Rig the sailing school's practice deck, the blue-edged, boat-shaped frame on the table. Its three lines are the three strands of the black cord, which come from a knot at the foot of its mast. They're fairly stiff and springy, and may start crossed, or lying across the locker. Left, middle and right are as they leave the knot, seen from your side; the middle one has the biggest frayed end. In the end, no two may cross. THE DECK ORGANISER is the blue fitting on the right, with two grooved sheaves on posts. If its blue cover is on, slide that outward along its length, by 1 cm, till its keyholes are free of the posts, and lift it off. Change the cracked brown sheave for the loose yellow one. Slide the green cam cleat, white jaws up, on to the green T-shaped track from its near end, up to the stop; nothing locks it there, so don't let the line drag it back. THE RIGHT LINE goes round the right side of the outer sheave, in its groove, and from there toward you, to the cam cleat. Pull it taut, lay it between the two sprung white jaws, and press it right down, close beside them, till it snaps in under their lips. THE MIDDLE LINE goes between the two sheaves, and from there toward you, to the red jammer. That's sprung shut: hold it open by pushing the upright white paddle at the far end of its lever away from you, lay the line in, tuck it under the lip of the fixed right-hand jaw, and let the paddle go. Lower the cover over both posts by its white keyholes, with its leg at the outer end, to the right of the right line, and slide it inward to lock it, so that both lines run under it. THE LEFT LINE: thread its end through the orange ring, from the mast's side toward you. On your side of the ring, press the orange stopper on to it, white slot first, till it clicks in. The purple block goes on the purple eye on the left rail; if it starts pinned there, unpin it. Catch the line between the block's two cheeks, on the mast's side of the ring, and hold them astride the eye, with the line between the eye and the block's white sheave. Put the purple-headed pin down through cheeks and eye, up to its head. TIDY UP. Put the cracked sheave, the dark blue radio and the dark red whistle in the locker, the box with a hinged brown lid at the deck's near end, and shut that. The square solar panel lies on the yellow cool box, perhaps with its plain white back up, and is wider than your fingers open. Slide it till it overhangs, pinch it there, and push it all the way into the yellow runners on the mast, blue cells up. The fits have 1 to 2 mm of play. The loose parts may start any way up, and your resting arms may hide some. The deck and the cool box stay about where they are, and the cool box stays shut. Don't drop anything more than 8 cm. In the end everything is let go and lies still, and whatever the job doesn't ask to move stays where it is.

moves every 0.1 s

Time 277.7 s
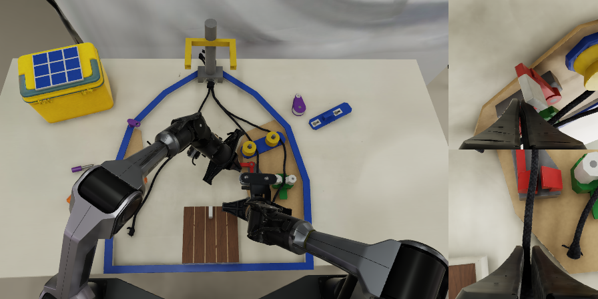C565 R527698304506591540599498490006 L518703332556582489555474580000

R494502498 L493501526
R494507498 L493501521
R494513497 L492502515
R494518497 L492502511
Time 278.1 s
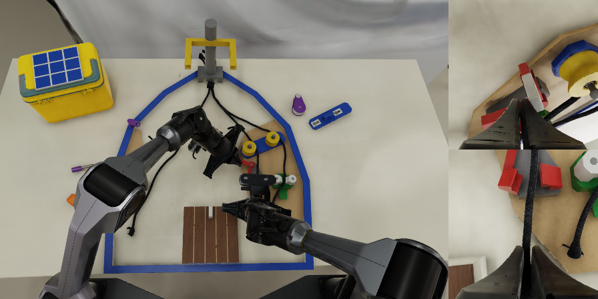C565 R527700304507591540599497489006 L519703335556582488555474579000

R495521496 L492502510
R495521497 L491502510
R495520497499498502495 L491502510
R495519497499498502495 L493502509
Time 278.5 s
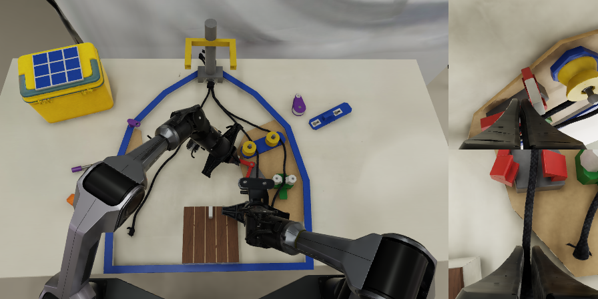C565 R527705304508591541599496489006 L517703336555582489555474579000

R496519498499497502495 L496501506
R502515498499493502495 L498500504
R508511498499490502495 L499500504
R513508498498488502495 L499500504
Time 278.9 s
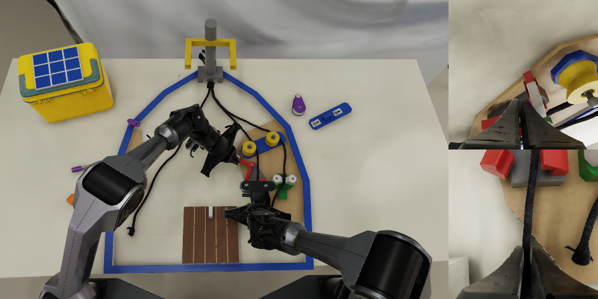C565 R529708304506591541600496493006 L517703336555583489555474579000

R514504498498486503495 L499500504
R516504498499486502495 L499499504
R517504499499486502495 L499500503
R518504499499486501495 L500500503
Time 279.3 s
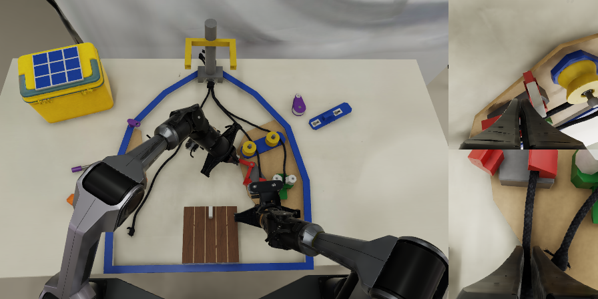C565 R534708304499591541600498506006 L517703336555583489555474579000

R518504499499485500495 L500500503
R514504498499490500495 L499500503
R509504498499494500495 L499500503
R507504498 L499500496
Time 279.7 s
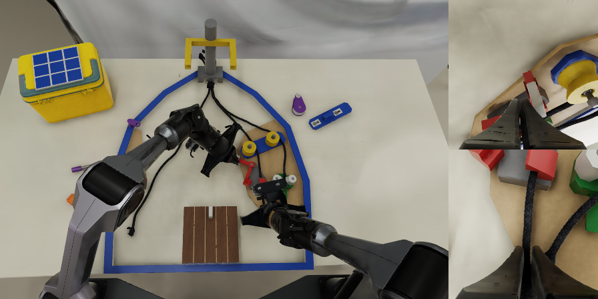C565 R536708304492591540598500519006 L517703336555583489555474579000

R507504498 L499500489
R507504498 L499499490
R507504498 L505495481499503499500
R505503498 L508492475498504499500
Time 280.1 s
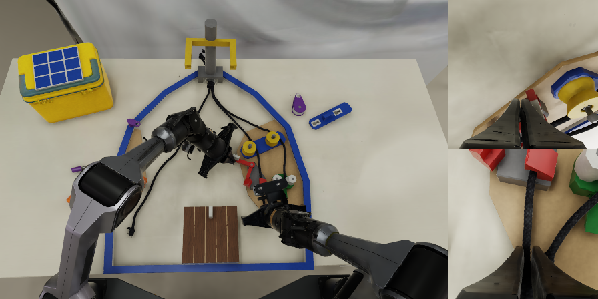C565 R537708304491591540598501520006 L514706337554584494552473581000

R504503498 L510491472498505498500
R504503498 L511491474497505498500
R504502498 L512491474497505498500
R504502499 L513491472496505498500
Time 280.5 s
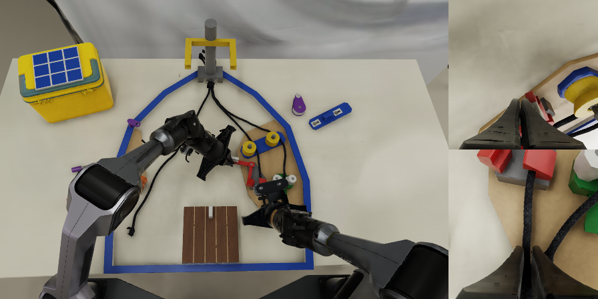C565 R537708304491591540598501520006 L513706336553584495551472581000

R503502499 L514491471496505498500
R503502498 L515491470496505497500
R502502498 L515491471496505497500
R502501499 L515491473496505497500
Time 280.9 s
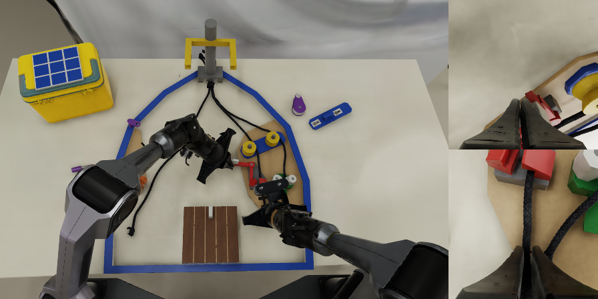C565 R537708304491591540598501520006 L513706334553585495551473581000

R502502499 L515490475496505497500
R502502498 L515490477497505497500
R502501499 L515490477497505497500
R502501499 L515490478497505497500
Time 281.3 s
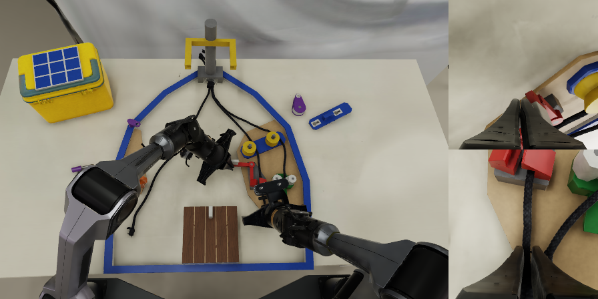C565 R537708304491591539598501520006 L514706333553584495551472581000

R502502498 L515490478496505497500
R502501499 L512491481496505498500
R502501499 L506494487497504499500
R502501499 L502497493
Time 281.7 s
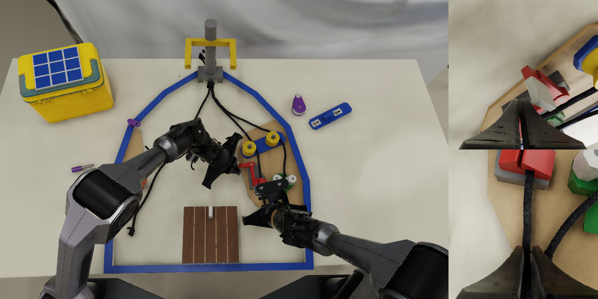C565 R537708304491591540598501520006 L518703329555583492553472580000

R502501499 L499500497
R502501499 L497502498
R502501499 L497502498
R502501499 L498502498
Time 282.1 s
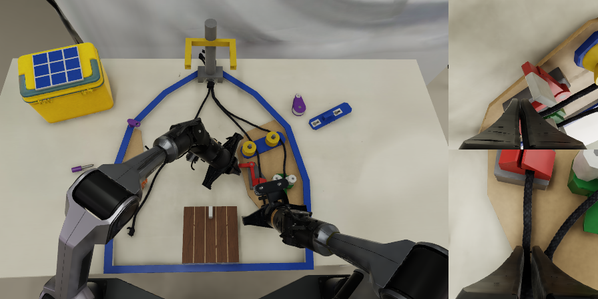C565 R537708304491591540598501520006 L518703328556583492554472580000

R502501499 L499502499
R502501499 L499502499
R502501499 L499502500
R502501499
R502502499
R502501499
R502501499
R498502499500503499495
R494502500500506499495
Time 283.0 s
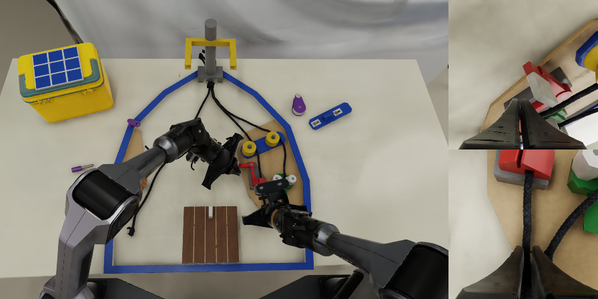C565 R537708304491591540598502518006 L518703328555583491554472580000

R491503501500507499495
R491503501499507498495
R490502501500506499495
R489502502500505499495
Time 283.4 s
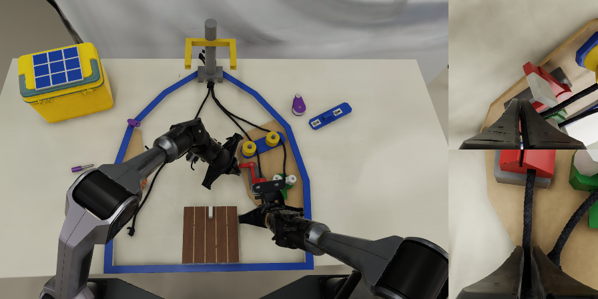C565 R535709304496592540599499511006 L518703328555583491554473580000

R488502501500506500495
R486502502500505501495
R488501501500503501515
R489501501500501501515
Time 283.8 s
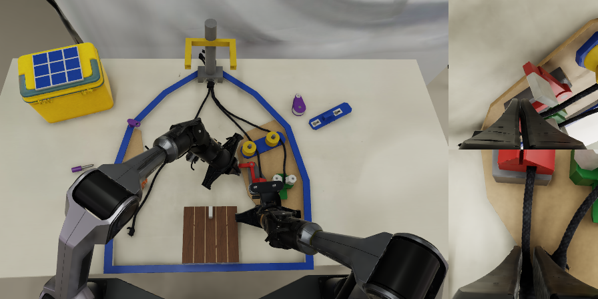C565 R535710303501592539600497506014 L518703328555583491554473580000

R490500501500500502511
R488495506501500503500
R487494507502499504500
R486493508502499504500
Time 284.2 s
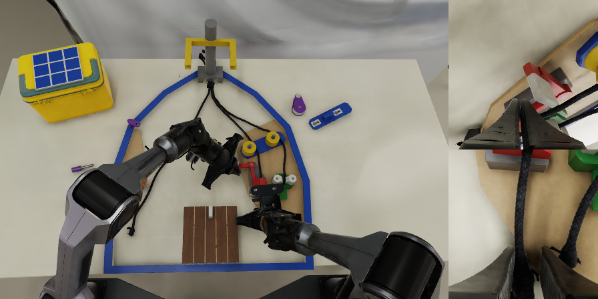C565 R535711302502593538600496504019 L518703328555583491554473580000

R486494508502499504500
R488494507502499503500
R492496504501499502500
R495498502
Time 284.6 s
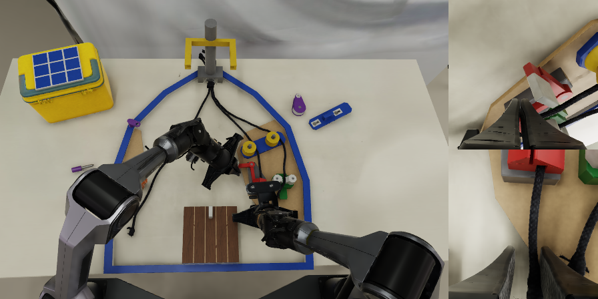C565 R533710304500592539600498505019 L518703328555583491554473580000

R497500501
hold
hold
hold
hold
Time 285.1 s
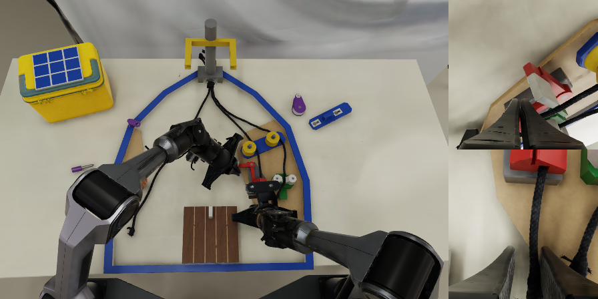C565 R532710304500592539600498505019 L518703328555583491554473580000

R500498500500499501510 L487492500503503501514
R500496500500500500510 L474483499505506503508
R501496500500500500505 L472481499505507503500
R501482505501501500505 L469483497508510504500
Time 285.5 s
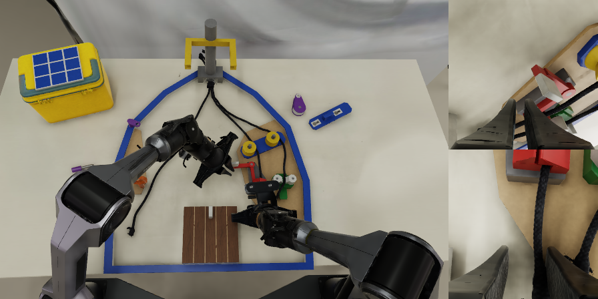C565 R532710304499592539600498506030 L511700328552585491560471575006

R501467509502501499505 L467488495509513505505
R503467510 L472493494508512505506
R507473518500501496505 L472494493508512505510
R509478528499500494505 L471495492508512506507
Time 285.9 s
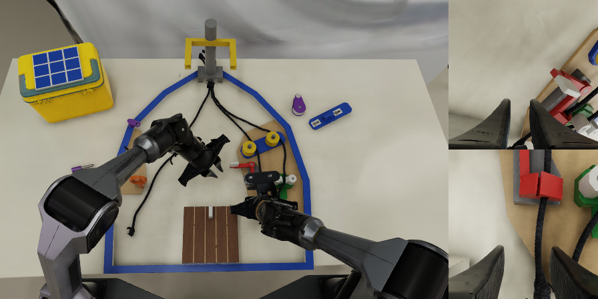C565 R531702307499592540600498506036 L504699326547588492569469565014

R509480531499499494500 L472495493508512505500
R512484533497499493505 L472495493508512505506
R515487534496499492505 L472496493508513505506
R516488536496499492500 L472496492507513505500
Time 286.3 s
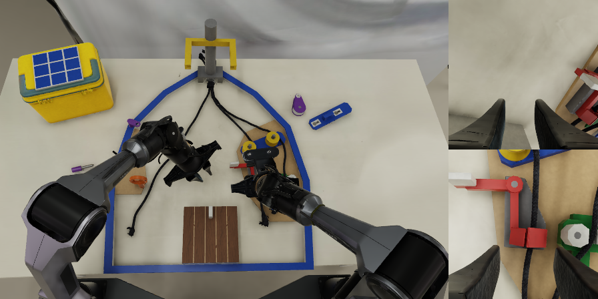C565 R532695320504592539599492508042 L494698323539592493581469550023

R518489536496498493505 L472496492507513506507
R521491537495498493505 L472496492507513506507
R523491537495497494500 L473496491507513506500
R518494525496498495500 L480497493505509504500
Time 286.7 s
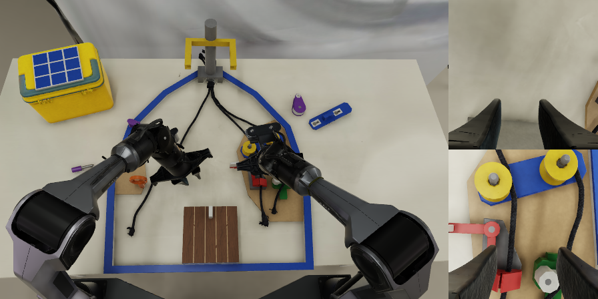C565 R537692333509593536598486512047 L486698320532594495589471535029

R520495524496498496505 L480497493504509504507
R522495527495498496505 L478497493504510504507
R527494533494497496500 L475497491505512505500
R522495524495498497500 L480497493504509504500
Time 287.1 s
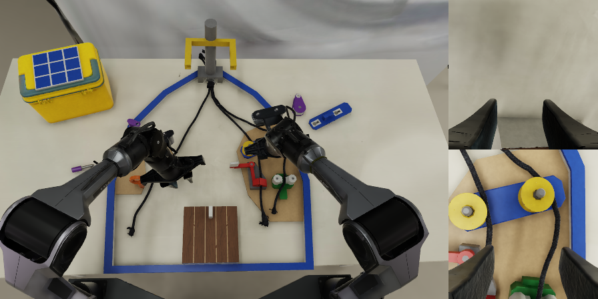C565 R542690344511594533597483516051 L480698318527596495594475524036

R524496522496497497505 L480497492504510504506
R527497523495497497505 L478497492504511504506
R532496528495496497500 L475498490505512505500
R525497521496497498500 L480498492504509504500
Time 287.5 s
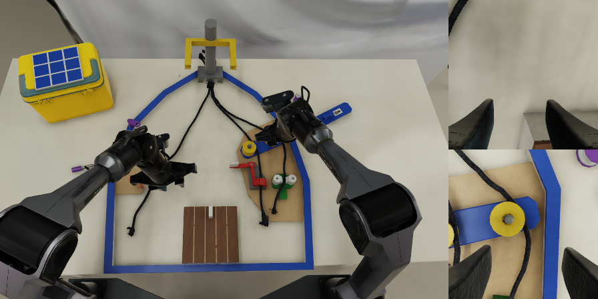C565 R549689353512595530596481521056 L474698315522597496597478511041

R527497519496497499505 L480498492504510504507
R530497520496496499505 L479498492504511504507
R536497524495496499500 L476498491504512505500
R528498517496497499500 L481498493503509504500
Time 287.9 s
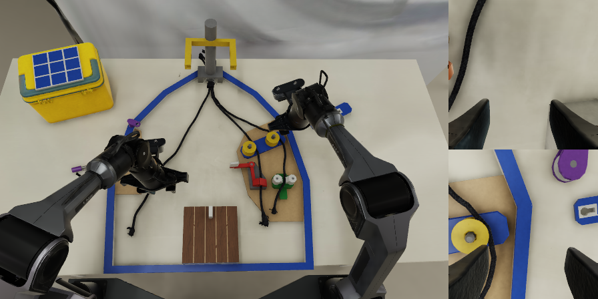C565 R557689360512595527595481525061 L468698313518598497598482500048

R529499515496497499500 L481499493503509504500
R532499515496495500500 L479499491503511505500
R538498519496494500500 L475499489504513506500
R531498514497496500500 L481499492503510504500
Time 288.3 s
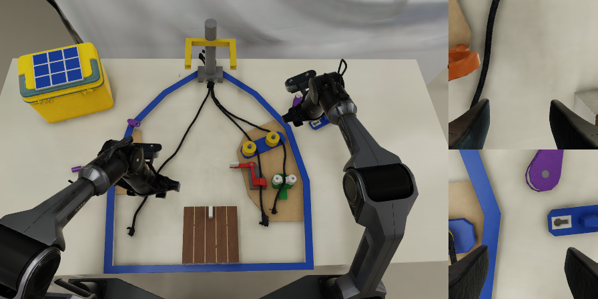C565 R568689368511596524593481532061 L462698309511599497598488486048

R532499512497496500500 L481499492503510504500
R534500512497495501500 L480500491503510504500
R538500513497494501500 L478500490503511505500
R533500509497496501500 L481500492502509504500
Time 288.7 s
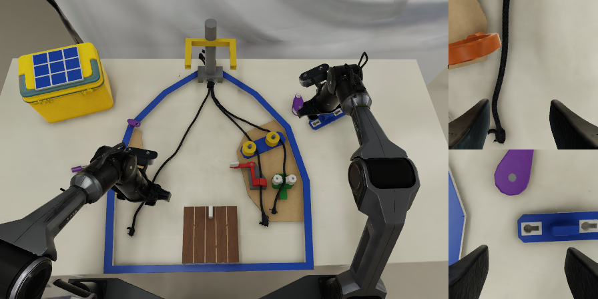C565 R578689373509597522591483538061 L456699306506600498596493474048

R527502506498497501500 L485502494502508504500
R521504504498497501500 L487503495502507503500
R519505504498497501500 L488504495502506502500
R517505503 L490503497502505501500
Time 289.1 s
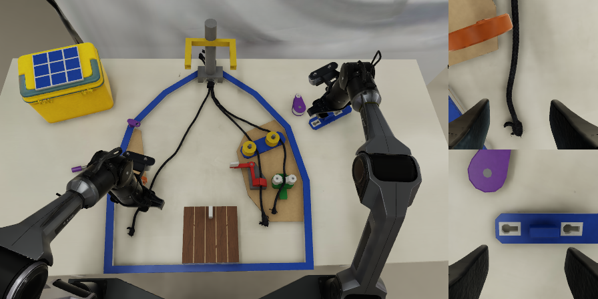C565 R585691376508597521589484542061 L452700303502600497594497466048

R515504502 L493502498502504501500
R512502501499499500500 L494502499503503501500
R511501501 L495501500503502501500
R511501500 L495501500503502501500
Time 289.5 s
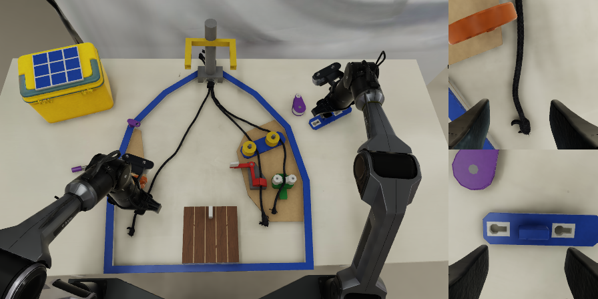C565 R588693377508598521589484543061 L450701302501600497593498463048

R511501500499499501500 L495501500502502501500
R510501500 L495501499502502500500
R507500500 L497500500
R505499498 L498500501
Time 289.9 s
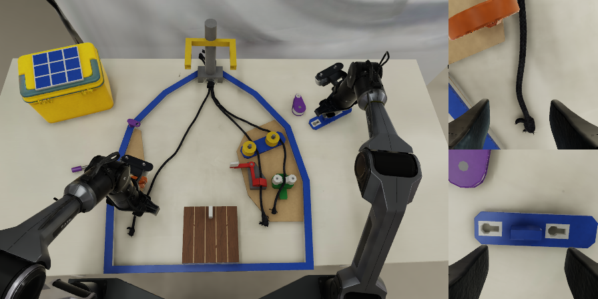C565 R590694378507598520588484545061 L449702302500600497592499460048

R503498498 L499499502
R503498498 L499499502
R503498497 L499499501
R503498497 L499499501
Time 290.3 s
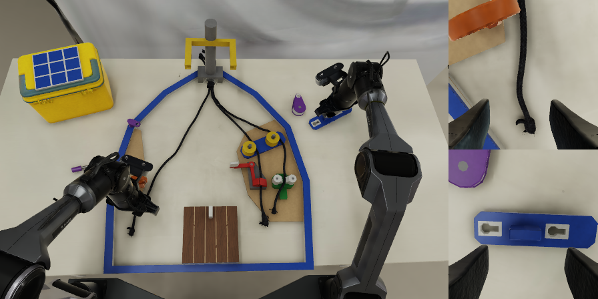C565 R590694378507598520588484545061 L449702302500600498592499460048

R503498498
R502498498
R501498499
R500498500
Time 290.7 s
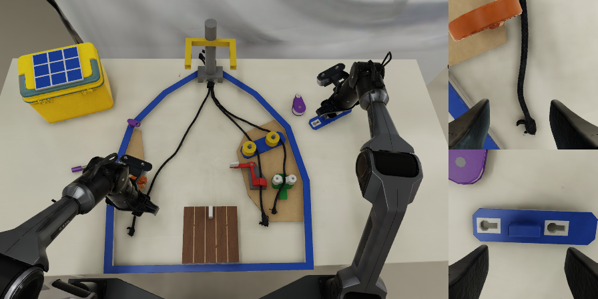C565 R591694377507598520589485544061 L449701302500600499592499461048

R500498500
R500498500
R500498500
R499498500
R500498500
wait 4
L500507500500501500492
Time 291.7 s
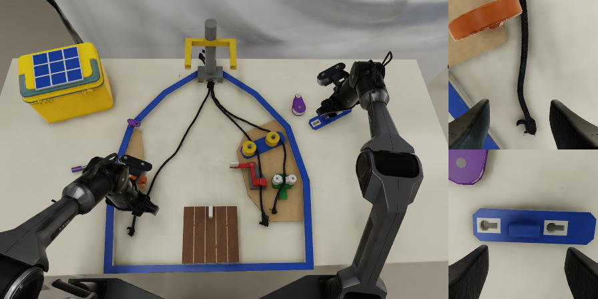C565 R591693377507598520589485544061 L449702302500600499592499461046

L500515500500501500492
L501521500500501500485
L501523500499501501488
L501519499499501501493
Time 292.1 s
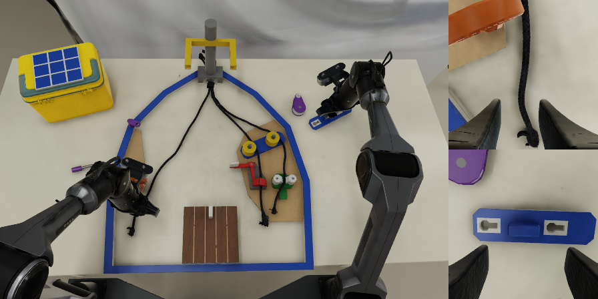C565 R591693377507598520588485544061 L448707302500600500592500460029

L501516499
L501514499
L501514498
L501511498
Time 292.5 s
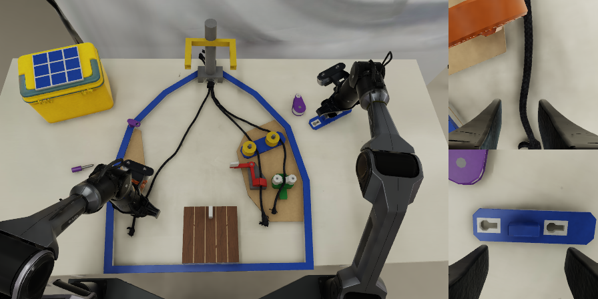C565 R591693377507598520588485544061 L448710303500600501592500460028

L501511498
L501511498
L501512498
L501511498
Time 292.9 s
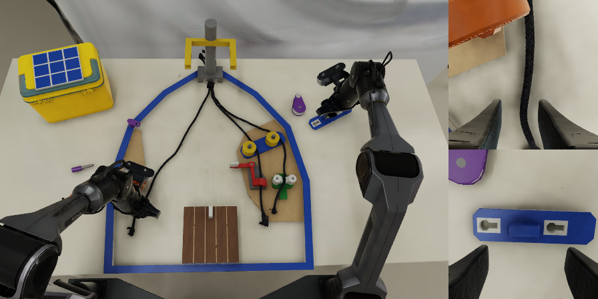C565 R591693377507598520588485544061 L448712303500600501592500460028

L501508498
L501506497
L501504497
L501504497
L501504497
L501504497
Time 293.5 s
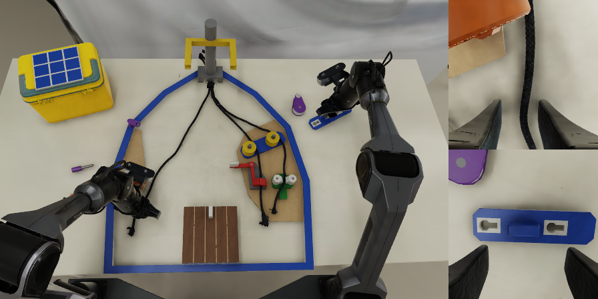C565 R591693377507598520589485544061 L448713303500600501592500460028

L501503498
L501502498
hold
hold
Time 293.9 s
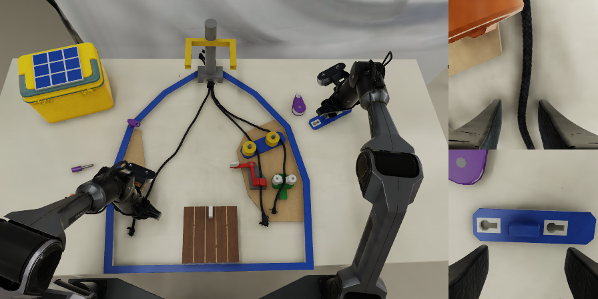C565 R591693377507598520589485544061 L448714302500600500591500460028

L500502500
L500504500
L500504500
L500504500
L500504500
L500504500
L500504500
L500504500
L500504500
L500504500
L500504500
L500504500
L500504500
L500503500
L500503500
L500502500
L500500500
L500500500500500500471
L500500500500501500471
L500500499499501500486
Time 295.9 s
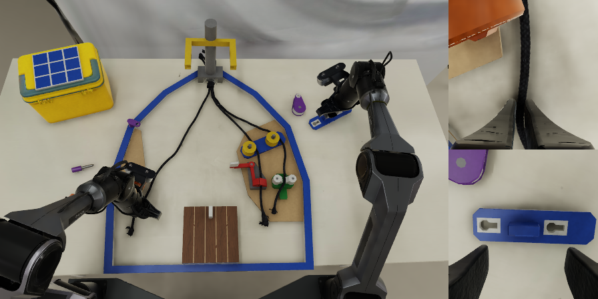C565 R591693377507598520589485544061 L448714302500600500591500459006

L500499498499500500494
L500499498499500500494
L500499498499500500494
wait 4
L501487500499501500494
L502475500498503501494
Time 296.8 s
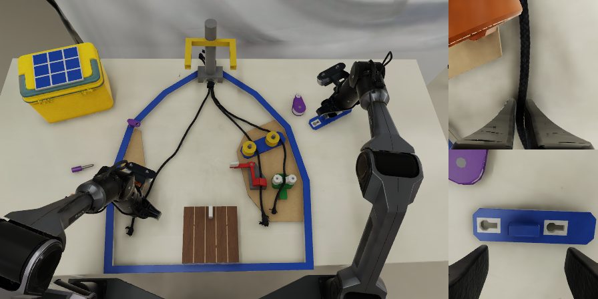C565 R591693377507598520589485544061 L448714302500600500591500459006

L505470499495509503494
L507471499493514504494
L509473503493518505494
L509473507495520506494
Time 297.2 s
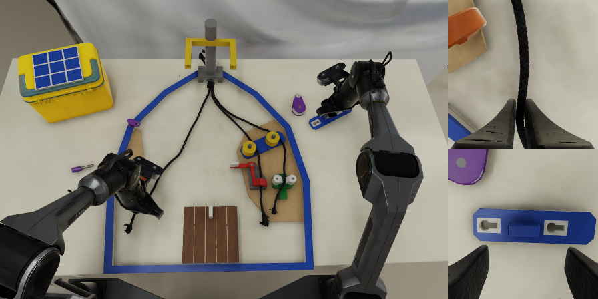C565 R591693377507598520589485544061 L452705302496600491584499446006

L512469524501520505494
L515464540508519503494
L517462552512519501494
L518463557514518500494
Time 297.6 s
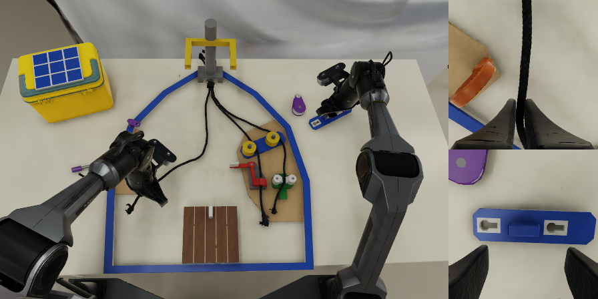C565 R591693377507598520589485544061 L456694313492600497571504429006

L515474555511513500494
L512485552508508500494
L509492543506504500494
L506500542504500499494
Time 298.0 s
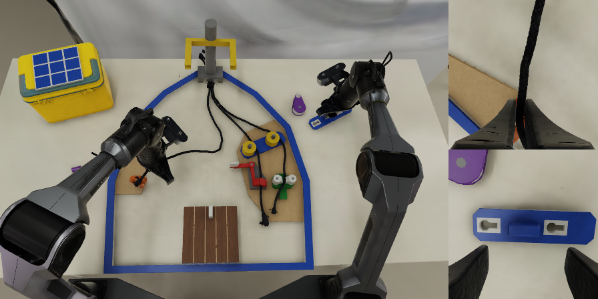C565 R591693377507598520589485544061 L461691327492600505563509422006

L505505544503498499494
L504508544502496498494
L502504532502497498494
L498506524501495497494
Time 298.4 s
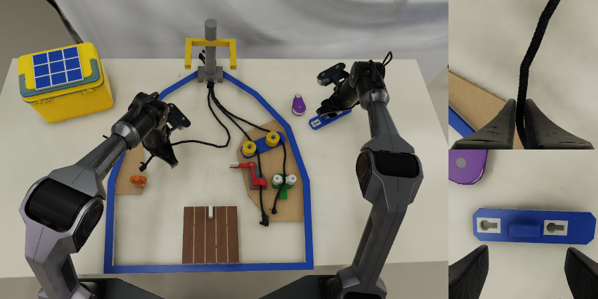C565 R591693377507598520589485544061 L462695338493600505564508423006

L495507519500493496494
L494509518499492496494
L496505514500494497494
L496503510501494497494
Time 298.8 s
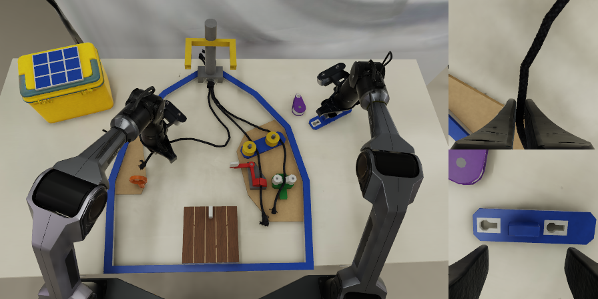C565 R591693377507598520589485544061 L460699341494600501568505427006

L495501506500494496494
L494502506500494496494
L493503506500494496494
L494504505500494497494
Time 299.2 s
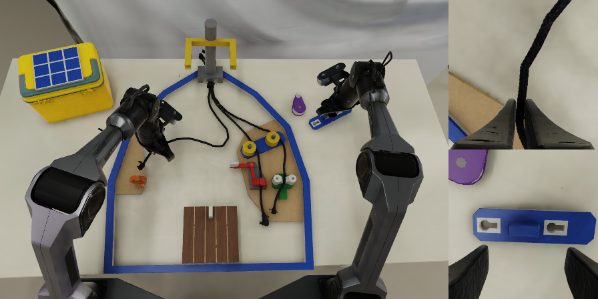C565 R591693377507598520589485544061 L458700342497600499571501430006

L494504504500494497494
L494504504501494497494
L496502505502495497494
L498500507502496498494
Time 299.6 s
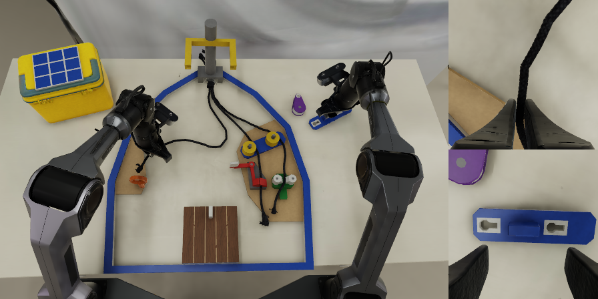C565 R591693377507598520589485544061 L456702341499600496574498433006

L500498507503497498494
L501497507503498499494
L501496508503498499494
L501496508503498499494
L501496507503498499494
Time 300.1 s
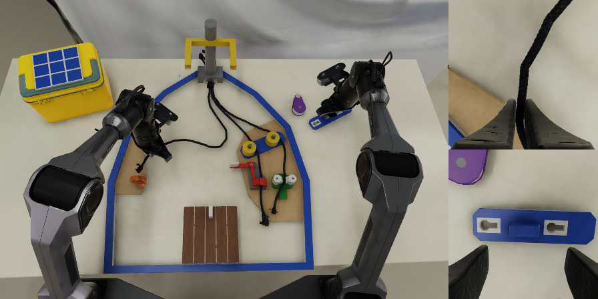C565 R591693377507598520589485544061 L456703341499600496574498433006

L501496506503498499494
L500497504
L500497503
L500498501
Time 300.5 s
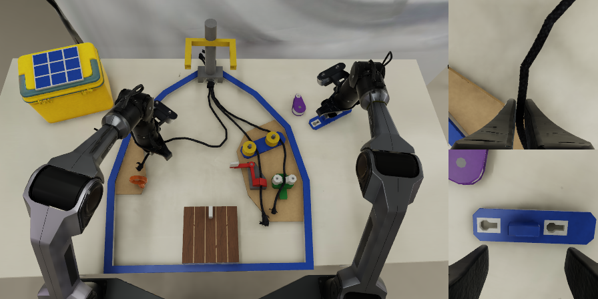C565 R591693377507598520589485544061 L456702342499600498575499434006

L500498501
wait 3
L503499499
L506499498
L509499497
L509499497
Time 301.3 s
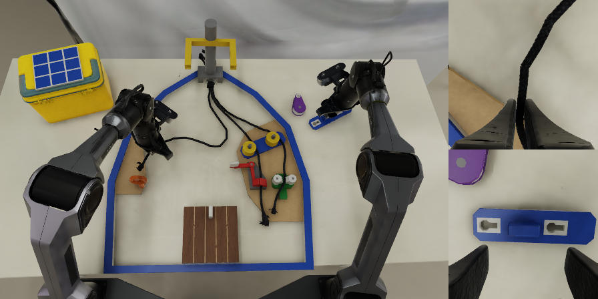C565 R591693377507598520589485544061 L457702342499600498576499435006

L508499497
L505499498
L503499499
L503499499
L503499499
